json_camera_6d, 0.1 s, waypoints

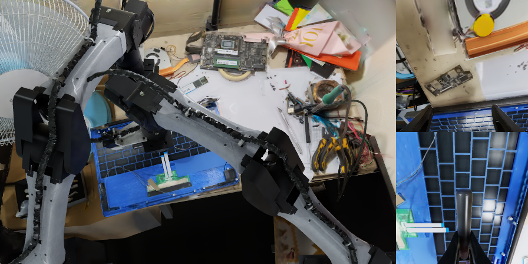R -100 21 823, -8 34 94, -25 -92 31, 13. L -151 -106 858, 0 38 93, 100 0 0, 74. Camera 810, 0 -36 -93
{"right": {"position": [-0.100, 0.021, 0.823], "rotation": [-0.965, 0.211, -0.155, -0.250, -0.918, 0.309], "gripper": 0.013}, "left": {"position": [-0.151, -0.106, 0.858], "rotation": [0.000, -0.927, 0.376, 1.000, 0.001, 0.002], "gripper": 0.074}}

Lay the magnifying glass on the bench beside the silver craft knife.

{"right": {"position": [-0.094, 0.020, 0.812], "rotation": [-0.967, 0.216, -0.137, -0.250, -0.911, 0.328], "gripper": 0.000}, "left": {"position": [-0.151, -0.106, 0.858], "rotation": [0.008, -0.925, 0.379, 1.000, 0.007, -0.003], "gripper": 0.074}}
